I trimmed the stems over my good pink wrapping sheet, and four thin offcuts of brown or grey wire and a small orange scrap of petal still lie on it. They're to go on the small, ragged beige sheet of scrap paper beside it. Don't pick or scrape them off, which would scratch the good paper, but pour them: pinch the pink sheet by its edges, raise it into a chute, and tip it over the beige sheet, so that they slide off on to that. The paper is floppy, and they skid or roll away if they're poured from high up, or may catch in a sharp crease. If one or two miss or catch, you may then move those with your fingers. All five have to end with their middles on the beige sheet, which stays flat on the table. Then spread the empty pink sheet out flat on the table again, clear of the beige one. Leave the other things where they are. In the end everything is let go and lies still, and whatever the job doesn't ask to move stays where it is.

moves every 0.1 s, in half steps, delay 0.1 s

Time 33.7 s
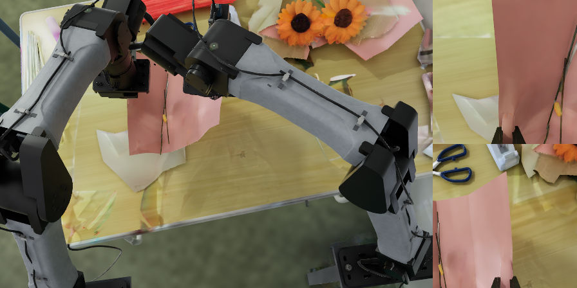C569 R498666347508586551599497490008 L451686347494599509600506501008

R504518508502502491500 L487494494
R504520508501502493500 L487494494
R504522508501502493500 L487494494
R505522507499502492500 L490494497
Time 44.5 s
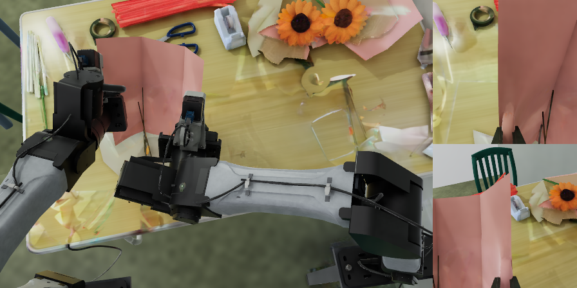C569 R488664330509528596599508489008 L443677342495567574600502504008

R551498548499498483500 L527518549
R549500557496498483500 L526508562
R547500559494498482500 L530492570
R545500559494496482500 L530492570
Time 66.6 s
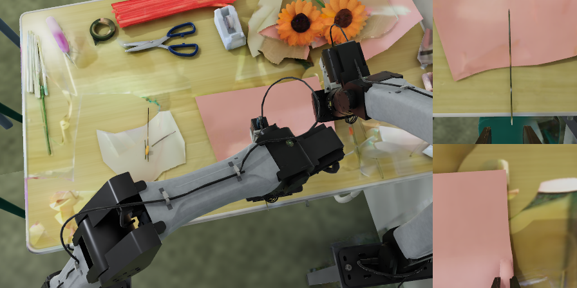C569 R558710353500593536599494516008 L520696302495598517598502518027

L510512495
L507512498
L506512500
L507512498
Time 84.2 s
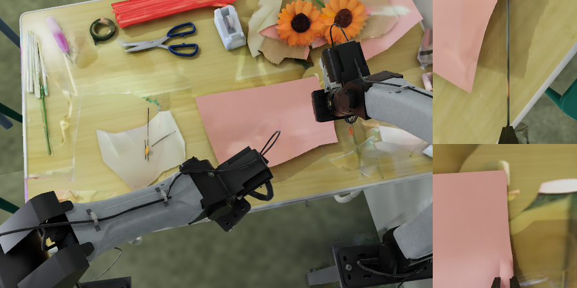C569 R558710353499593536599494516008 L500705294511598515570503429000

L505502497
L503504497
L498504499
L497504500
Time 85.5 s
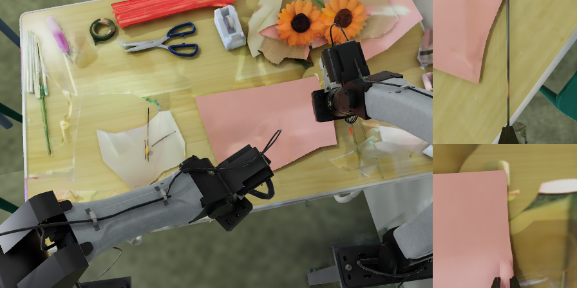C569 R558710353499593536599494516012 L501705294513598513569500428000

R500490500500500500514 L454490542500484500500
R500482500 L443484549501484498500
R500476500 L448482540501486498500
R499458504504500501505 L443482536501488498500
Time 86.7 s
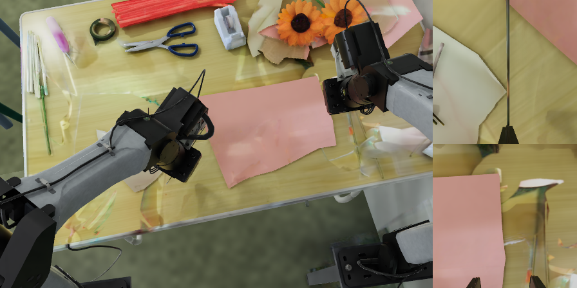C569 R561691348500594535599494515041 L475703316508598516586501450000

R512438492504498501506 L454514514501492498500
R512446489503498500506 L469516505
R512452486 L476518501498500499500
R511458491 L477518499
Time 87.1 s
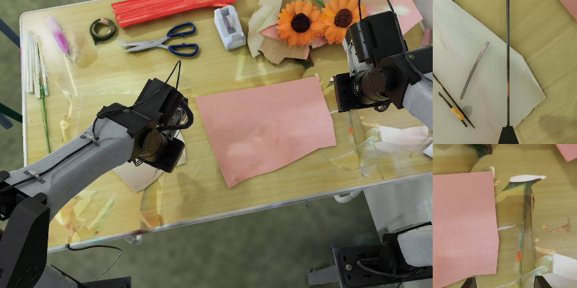C569 R563681345501593536599494514047 L467704321508598518589501455000

R508466494 L483520496497500500500
R507474495 L487524491
R505478494 L490528487
R505478494 L490530487
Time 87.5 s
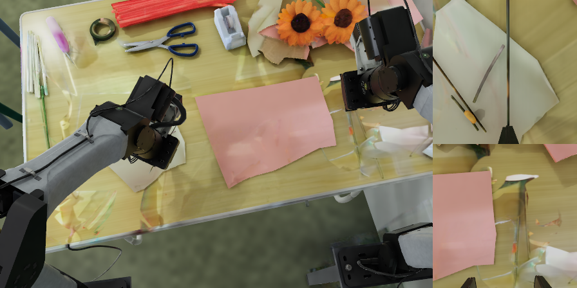C569 R564677343501593536599494514047 L465705322508598519590501456000

R504478495 L492532485
R503478497 L490534484494500500500
R503480497 L490532484493500502500
R501486498 L493528484493500502500
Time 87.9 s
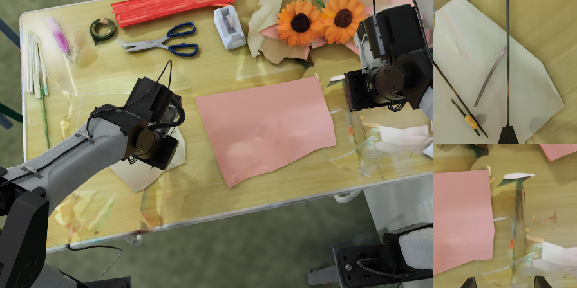C569 R565674342501593537599493514047 L465706323508598519590501456000

R502490501 L495524485493502502500
R500494500 L495522485
R499496502 L495520485
R499496502 L495520485
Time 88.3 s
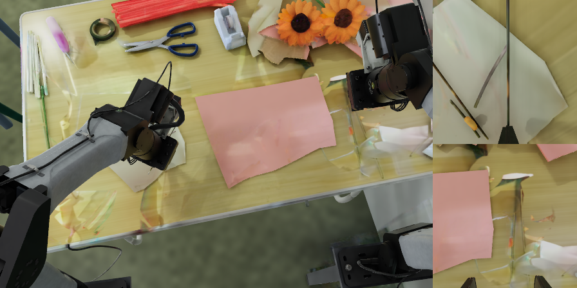C569 R566673342501593537599493514047 L464707322508598519590501456000

R499496502 L495516488
R497496500 L496510492
R497498500 L498504496
hold
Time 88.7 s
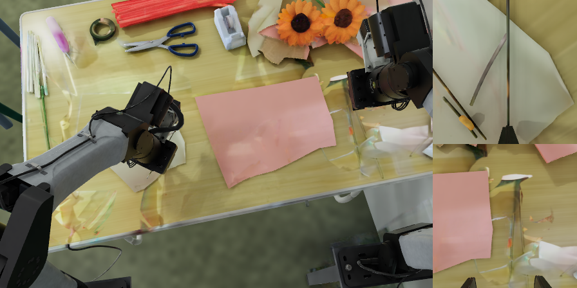C569 R566673342501593537599493514047 L464709321508598516589500455000

hold
hold
hold
L500500500500500500516
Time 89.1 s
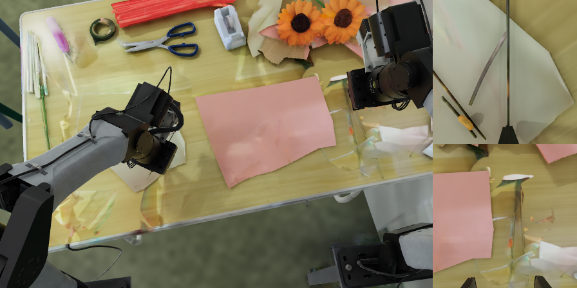C569 R566673342500593537599493515047 L464710320508598516589500455000

L500500500500500500516
L502500501501500498510
hold
hold
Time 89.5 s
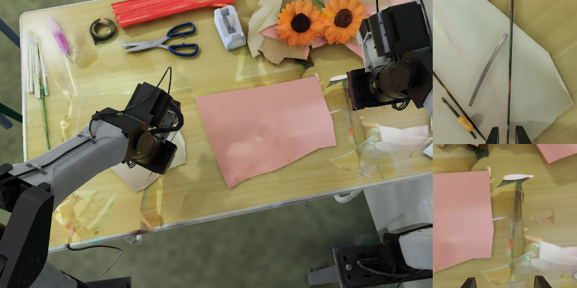C569 R566673342500593537599494515047 L464710321508598516589500455015

hold
L500478500503500500500
L498460499506500500500
L497424495511500496510
L498386499519500493510
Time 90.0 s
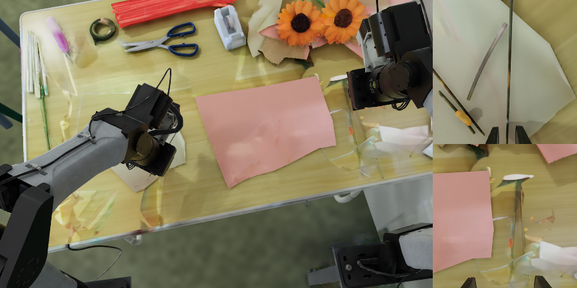C569 R566673342500593537599494515047 L463709318507599514589500455017

L498364496525500489511
L498360496527500486507
L495364488526500488509
L490368478526500488506
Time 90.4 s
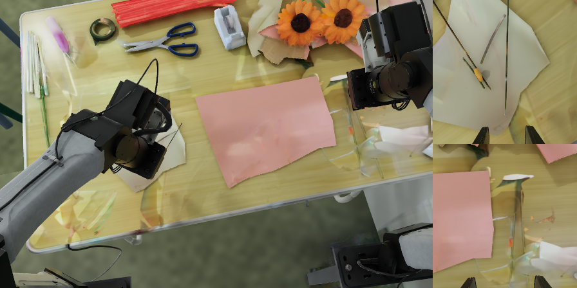C569 R566673342500593537599494515047 L461693314510597520589500455032

L491386479523500491506
L495404485521500491500
L500434497516500493500
L502456504512498495500
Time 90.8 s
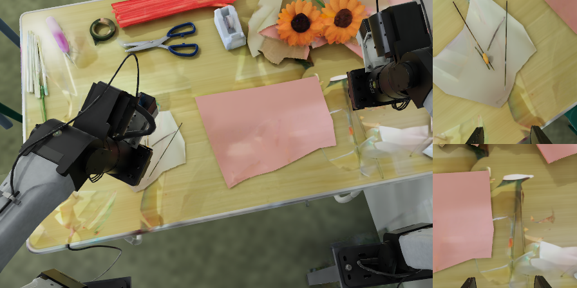C569 R566673342500593537599494515047 L459679309513595527589500455039

L505466507508498496500
L505468507508500496500
L504468508508498496500
L504468508508498496500
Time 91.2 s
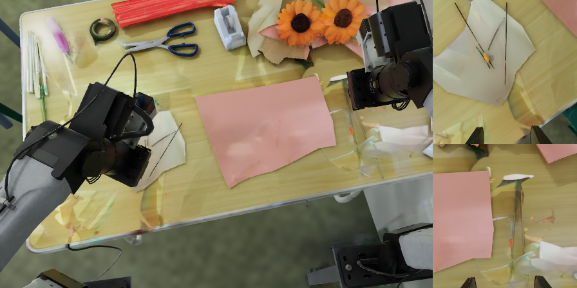C569 R566673342500593537599494515047 L459678309514595528589500455039

L503474505508498496500
L502482504507500498500
L500492503
hold
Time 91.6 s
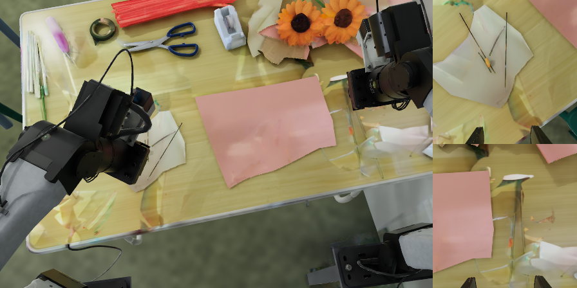C569 R566673342500593537599494515047 L459675310515594531589500455039

hold
hold
hold
hold
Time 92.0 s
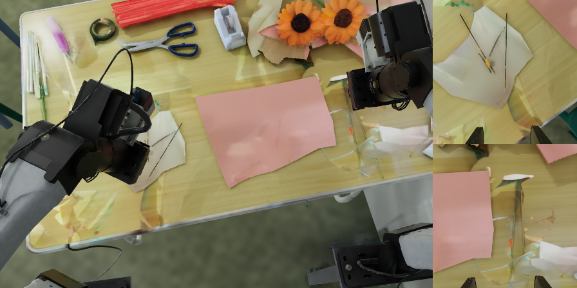C569 R566673342500593537599494515047 L459675310515594532589500455039

hold
hold
hold
hold
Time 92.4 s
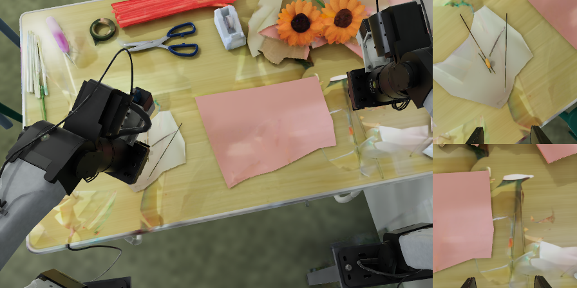C569 R566673342500593537599494515047 L459675310515594532589500455039

hold
hold
hold
hold
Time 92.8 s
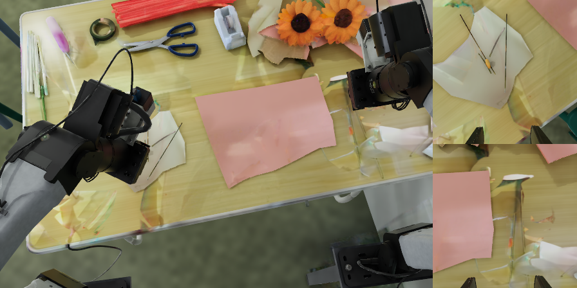C569 R566673342500593537599494515047 L459674310516594532589500455039

done
